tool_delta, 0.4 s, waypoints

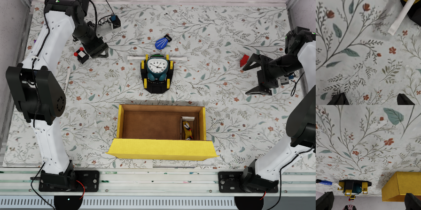R 321 766 344, -52 86 0, -1 0 -100, 91. L -196 759 467, 26 96 12, 50 -3 -86, 61. Camera 867, 1 95 31, 100 -1 0

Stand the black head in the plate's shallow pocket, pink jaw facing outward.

R500500500500500500501 L443468461509491475499
